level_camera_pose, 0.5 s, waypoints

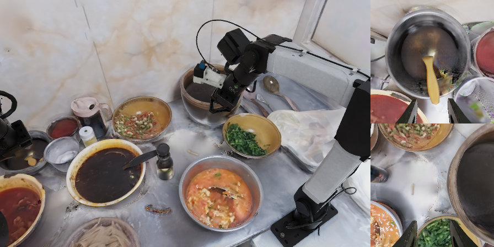R 91 525 554, -39 90 20, 41 -2 91, 43. L -475 587 435, -16 94 30, 78 -7 62, 40. Camera 710, 0 74 67, 100 0 0
R523631389461590520541498591043 L381647359484594530578493562040

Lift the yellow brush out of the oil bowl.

R478628368455589499489496599044 L381647359484594530578493562041
